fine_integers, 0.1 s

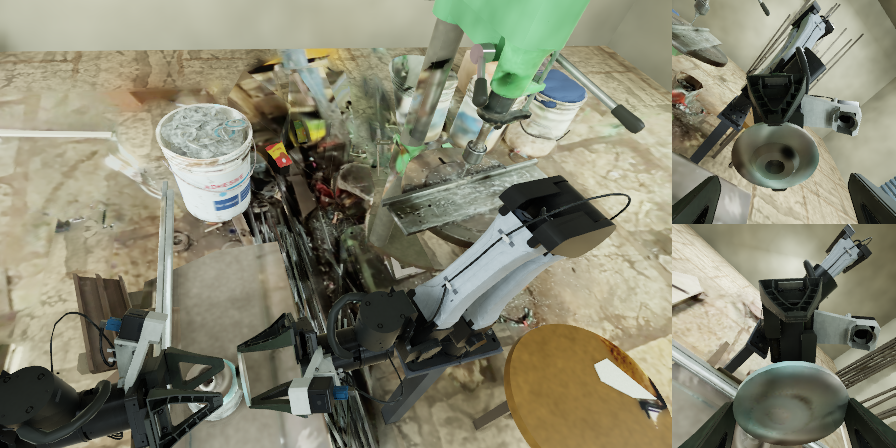R -34 -15 197, -1 100 -5, 71 4 71, 75. L -35 32 203, 0 -100 7, -72 5 69, 92. Camera -229 -3 739, 59 -27 -76, -28 -95 13
-3424,-1529,19689,-7420,-18154,-17156,7502,-3514,3194,20331,14148,-6041,6420,9178

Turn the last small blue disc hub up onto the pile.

-3196,-1386,20794,-7249,-17883,-17467,6364,-3671,2935,19730,14383,-6020,6318,9180
